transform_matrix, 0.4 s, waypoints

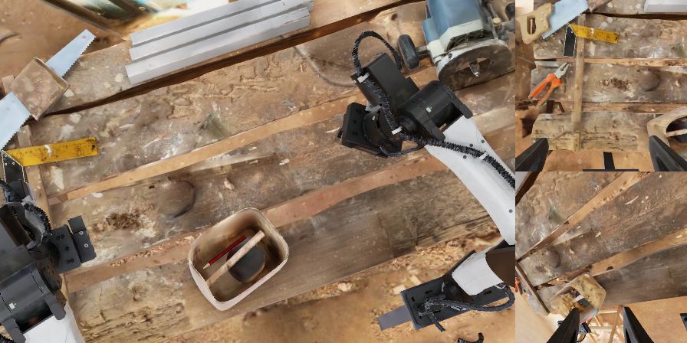R 300 -164 251, 23 28 -93, -45 -82 -36, 40. L 280 358 312, 49 0 -87, 1 -100 1, 94. Camera -12 115 1299, 28 -10 -95, -33 -94 0
right matrix: 0.862 -0.450 0.235 0.300 -0.503 -0.817 0.283 -0.164 0.065 -0.362 -0.930 0.251; gripper: 0.040
left matrix: 0.872 0.014 0.490 0.280 0.015 -1.000 0.002 0.358 0.490 0.005 -0.872 0.312; gripper: 0.094

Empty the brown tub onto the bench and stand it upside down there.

right matrix: 0.761 -0.640 0.101 0.276 -0.631 -0.696 0.343 -0.096 -0.150 -0.325 -0.934 0.229
